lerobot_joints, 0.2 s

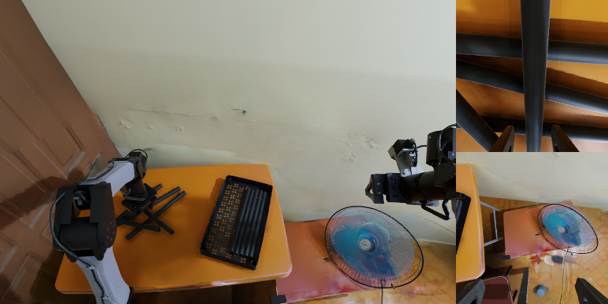R joints -12 77 100 -83 -5 -11, 283 -353 310, 49 -1 -87, 0 -100 1, 92. L joints 8 108 76 -58 0 -50, 334 360 40, -2 1 -100, 84 -54 -2, 37. Camera -85 34 819, 68 4 -73, 6 -100 0
{"right_j1.pos": -12.5, "right_j2.pos": 77.1, "right_j3.pos": 99.8, "right_j4.pos": -83.2, "right_j5.pos": -5.0, "right_j6.pos": -11.1, "right_grip.pos": 100, "left_j1.pos": 7.9, "left_j2.pos": 107.8, "left_j3.pos": 75.8, "left_j4.pos": -57.9, "left_j5.pos": 0.4, "left_j6.pos": -49.7, "left_grip.pos": 40}

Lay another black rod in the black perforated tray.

{"right_j1.pos": -12.5, "right_j2.pos": 77.1, "right_j3.pos": 99.8, "right_j4.pos": -83.2, "right_j5.pos": -5.0, "right_j6.pos": -11.1, "right_grip.pos": 100, "left_j1.pos": 7.8, "left_j2.pos": 107.7, "left_j3.pos": 74.1, "left_j4.pos": -55.3, "left_j5.pos": 0.3, "left_j6.pos": -49.5, "left_grip.pos": 41}
